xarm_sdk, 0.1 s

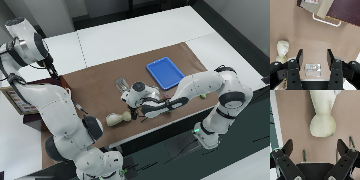R 268 139 140, 0 17 -98, 100 -7 -1, 88. L 515 501 465, -1 0 -100, 98 21 -1, 49. Camera -121 250 1150, 48 -18 -86, -35 -94 0
right.set_servo_cartesian([268.5, 138.8, 140.2, -179.2, -10.0, 85.7])
right.set_gripper_position(850)
left.set_servo_cartesian([514.7, 501.0, 465.0, -179.6, 0.0, 102.3])
left.set_gripper_position(471)

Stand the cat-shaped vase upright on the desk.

right.set_servo_cartesian([279.8, 159.6, 134.9, -179.3, -10.0, 85.6])
right.set_gripper_position(848)
left.set_servo_cartesian([514.7, 501.0, 465.1, -179.6, 0.0, 102.4])
left.set_gripper_position(472)
